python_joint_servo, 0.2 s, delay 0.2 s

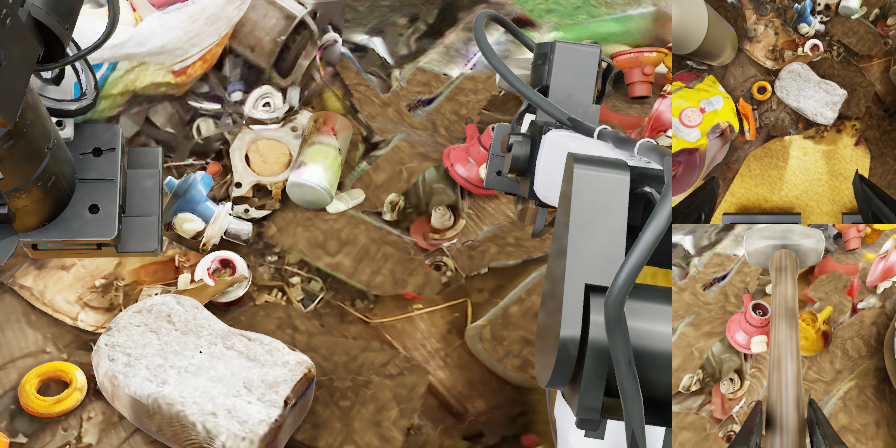R joints -11 124 94 -10 4 3, 583 -299 143, 74 -22 -64, -28 -96 1, 30. L joints -16 78 100 -85 -6 -14, 276 113 348, 48 -1 -88, 0 -100 1, 92. Camera -125 -2 735, 72 -10 -69, -7 -100 6
right.servo_j([-0.197, 2.170, 1.637, -0.169, 0.077, 0.048])
right.gripper.move(0.030)
left.servo_j([-0.275, 1.359, 1.748, -1.475, -0.111, -0.244])
left.gripper.move(0.092)

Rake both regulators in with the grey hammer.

right.servo_j([-0.201, 2.134, 1.588, -0.139, 0.046, 0.028])
right.gripper.move(0.000)
